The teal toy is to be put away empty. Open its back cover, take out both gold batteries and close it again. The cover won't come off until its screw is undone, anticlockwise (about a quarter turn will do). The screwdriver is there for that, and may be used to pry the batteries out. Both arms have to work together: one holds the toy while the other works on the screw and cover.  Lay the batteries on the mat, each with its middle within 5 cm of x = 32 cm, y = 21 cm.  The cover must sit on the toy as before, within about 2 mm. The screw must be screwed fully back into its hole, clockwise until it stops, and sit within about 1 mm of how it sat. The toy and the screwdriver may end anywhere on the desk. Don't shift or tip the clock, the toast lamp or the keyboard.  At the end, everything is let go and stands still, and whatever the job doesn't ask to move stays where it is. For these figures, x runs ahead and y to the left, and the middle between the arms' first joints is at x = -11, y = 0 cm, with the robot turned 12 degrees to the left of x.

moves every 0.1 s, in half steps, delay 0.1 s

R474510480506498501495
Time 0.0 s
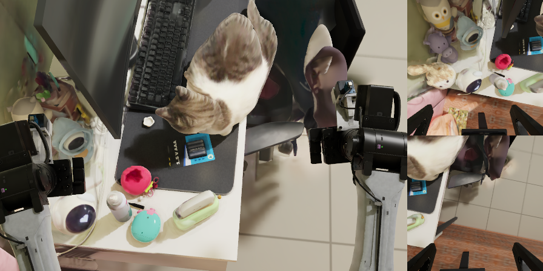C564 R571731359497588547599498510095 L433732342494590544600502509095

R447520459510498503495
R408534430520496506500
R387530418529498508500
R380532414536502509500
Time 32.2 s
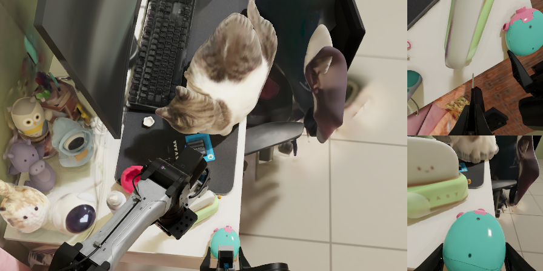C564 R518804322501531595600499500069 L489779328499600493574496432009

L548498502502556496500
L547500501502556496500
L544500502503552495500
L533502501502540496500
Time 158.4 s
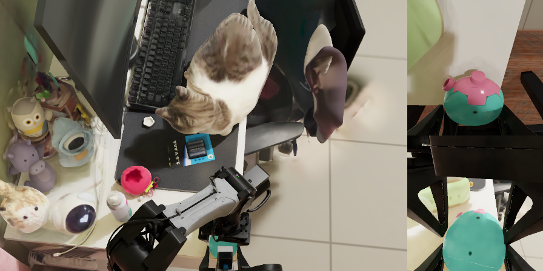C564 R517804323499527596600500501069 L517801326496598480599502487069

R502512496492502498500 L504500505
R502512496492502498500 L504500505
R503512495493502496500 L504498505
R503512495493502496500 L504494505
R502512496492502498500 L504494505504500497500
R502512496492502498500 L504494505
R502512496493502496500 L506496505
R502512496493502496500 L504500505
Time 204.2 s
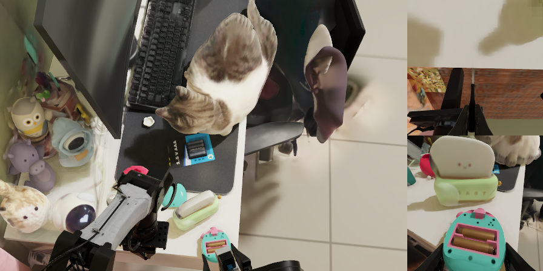C564 R513804321466530589594500535069 L473795316497595469600500491010

L509502556524502497500
L510502555523502498500
L509496549521502497500
L508490542520502497500
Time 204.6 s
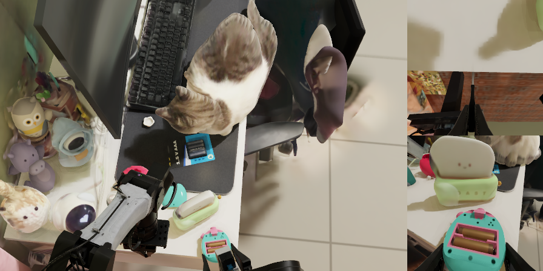C564 R513804321466530589594500535069 L473795318497596472600500491009

L507464539517502497500
L508438538514500498500
L520410531513494496500
L529394517512486495500
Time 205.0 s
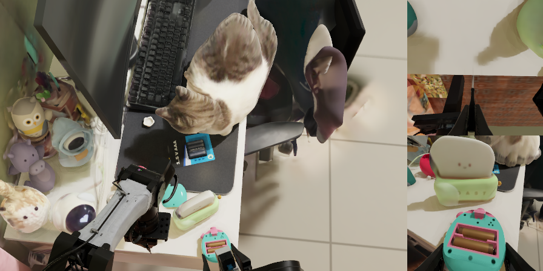C564 R513804321466530589594500535069 L474790323498597477600500491009

L548410493509482496500
L560434457496480500500
L561460441487480500500
L567476451487476500500
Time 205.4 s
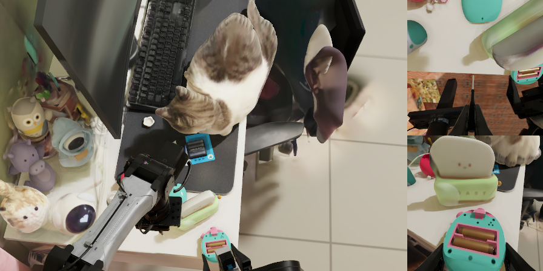C564 R513804321466530589594500535069 L483778327501599488600498496009

L569486466487474498500
L571494475489476499500
L552500477488480501500
L542502483489482499500
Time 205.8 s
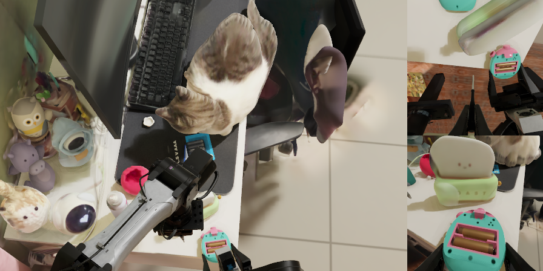C564 R513804321466530589594500535069 L495776324503599487600497504009

L538500488492484498500
L537500490492486498500
L534500490494490499500
L526500489494492499500
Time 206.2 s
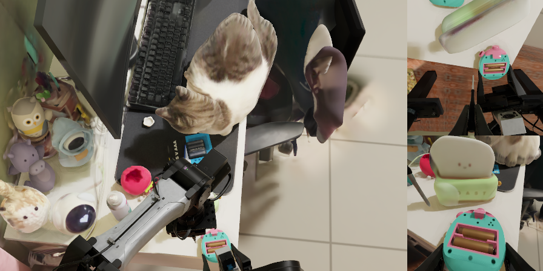C564 R513804321466530589594500535069 L501776324505599487599497510009

L522500489494492499500
L520500488494492499500
L520500488492494498500
L520502488492494498500
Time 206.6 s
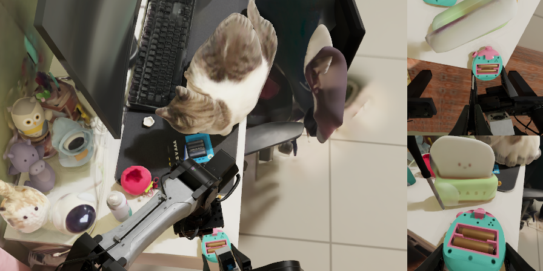C564 R513804321466530589594500535069 L504776325505599487599496513009

L515502488492496498500
L511500488494498499500
L506498488494498499500
L505498487493500501500
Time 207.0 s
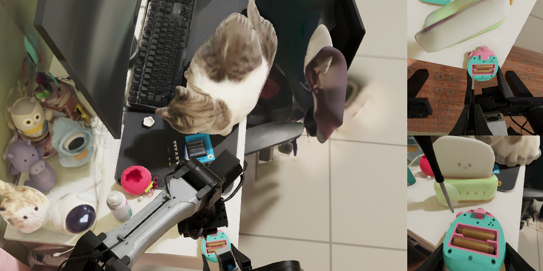C564 R513804321466530589594500535069 L506777325506599487599496515009

L503498486493500501500
L501500485493500501500
L498500486493500501500
L496500487495500502500
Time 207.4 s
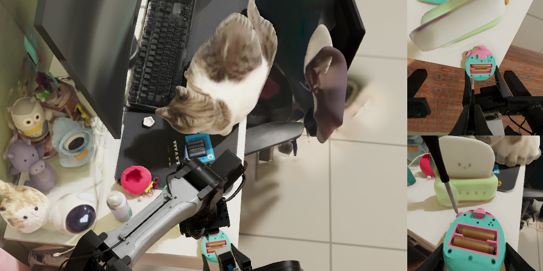C564 R513804321466530589594500535069 L507777325507599487599495515009

L495500488
L495500493
L496500495
L496500498
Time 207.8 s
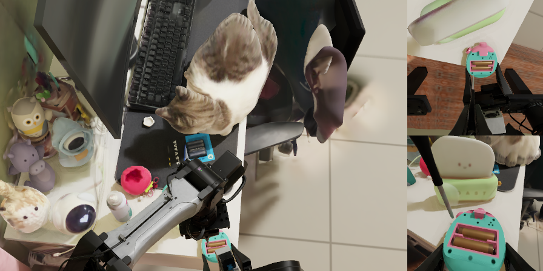C564 R513804321466530589594500535069 L507777324507599485599496515009

hold
hold
hold
L499510502502500501490
L499518502
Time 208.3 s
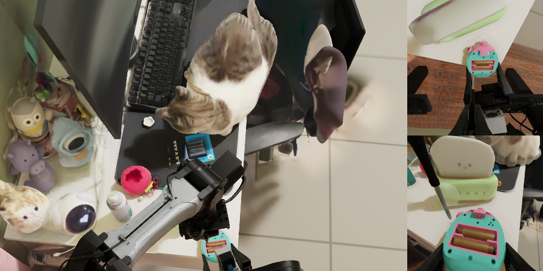C564 R513804321466530589594500535069 L507777323506599485599496515009

L501526503504502500492
L501528503506504501492
L504524506507504499492
L505520512504502500492
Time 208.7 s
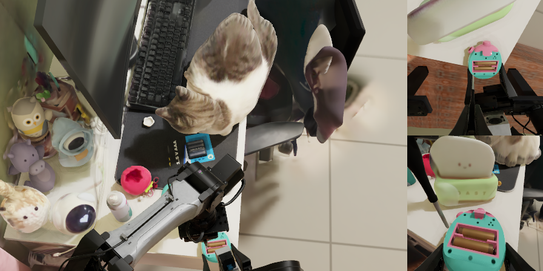C564 R513804321466530589594500535069 L506779322506599484599497515008

L503520515
L503518513503500504492
L500518513
L499516515
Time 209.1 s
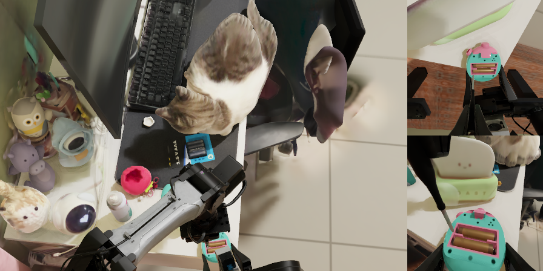C564 R513804321466530589594500535069 L507781323505599484599497514008

L499512515
L500510513
L501508512
L501508512
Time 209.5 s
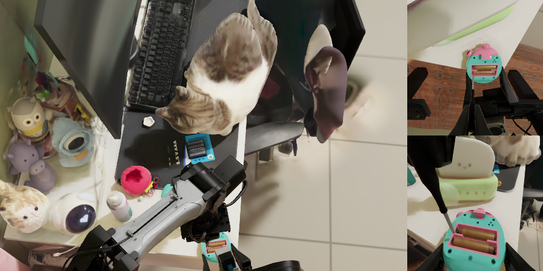C564 R513804321466530589594500535069 L507782323505598483599498514008

L499508511
L500506509
L499504506
L499504502
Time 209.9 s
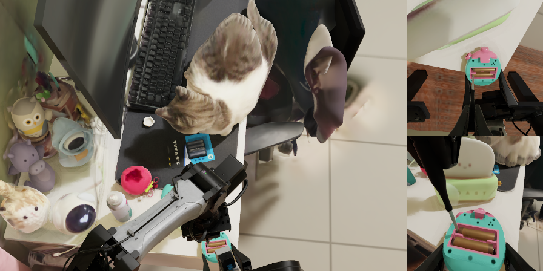C564 R513804321466530589594500535069 L507783324505599485599498514008

hold
hold
hold
hold
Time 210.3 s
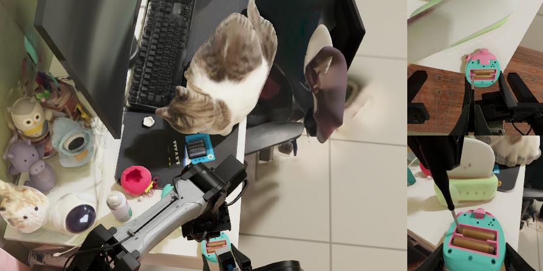C564 R513804321466530589594500535069 L507783324504599486599498514008

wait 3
L496500503497498501492
L495500506
L495502506
L495502504497498501492
hold
L499500502
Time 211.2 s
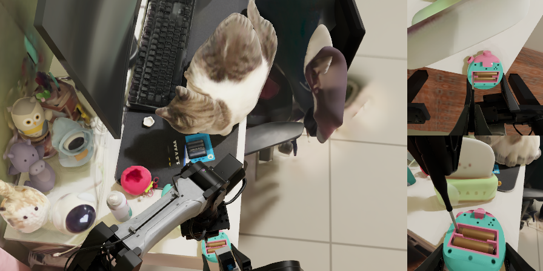C564 R513804321466530589594500535069 L506784325504599485599499515008

L499502502
L499504502497498501492
L499506502
L501506503496500503492
L501508503
L501512503495500504492
L501514503495500504492
L501516503495500504492
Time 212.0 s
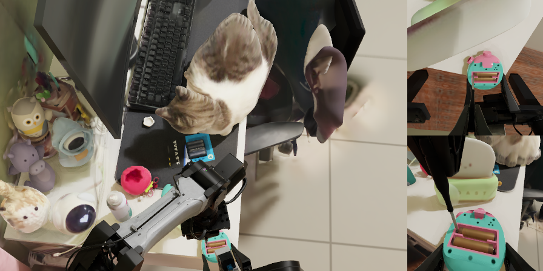C564 R513804321466530589593499536069 L507784325503599484599500515008

L501516503
L501514503
L501514503
L501514503
L501514503
L499514502
L501514503
L501514503
L501514503
L501514503
L501514503
L501514503
L501514503
L501518503
L501520503495500504492
L501520503495514504492
L501520503495526502492
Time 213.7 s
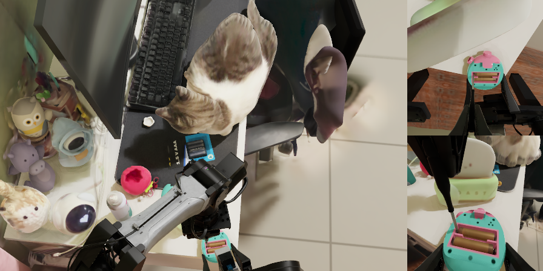C564 R513804321466530589593499536069 L507784325502598483599501515008

L501520503496540503492
L501518503496546503492
L501518503496548503492
L500516504499548502492
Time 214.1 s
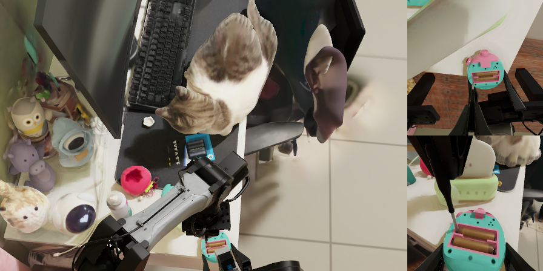C564 R513804321466530589593499536069 L507785325500598481600500500008

L498516504501524503492
L498516504500500504492
L498514504500492504492
L498514504500494504492
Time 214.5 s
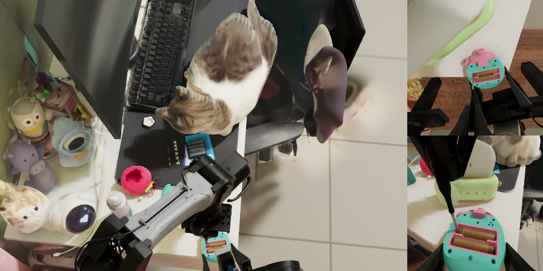C564 R513804321466530589593499536069 L507785326498598481599499489008

L498514504500494504492
L498514504500496504492
L498514504
L498514504
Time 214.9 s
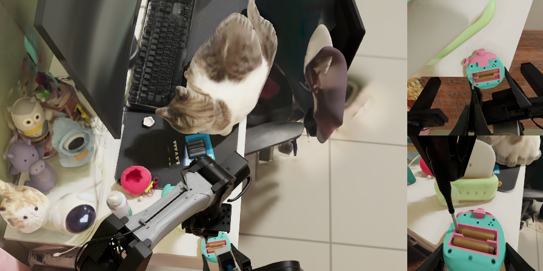C564 R513804321466530589593499536069 L507785326498598481600500490008

L498514504
L498514504
L498514504
L498514504
L498514504
L498514504
L498514504
L495514502503498495492
L491512500505498487492
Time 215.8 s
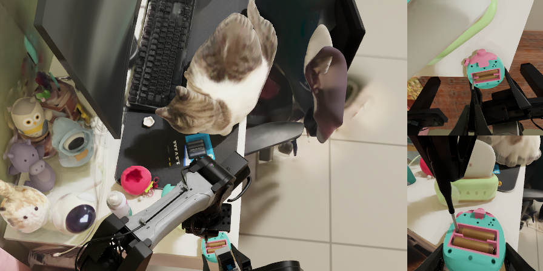C564 R513804321466530589593499536069 L507785326499598481600500491008

L487512498506500479492
L487510498507500472492
L484512496508502466492
L481512497510502458492
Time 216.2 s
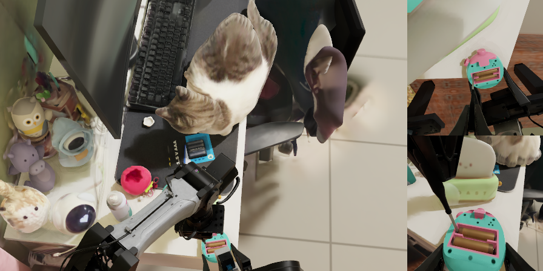C564 R513804321466530589593498536069 L505785325510598484599489493008

L479514496512504454492
L479514496513506453492
L482516495515506454492
L482516495517506453492
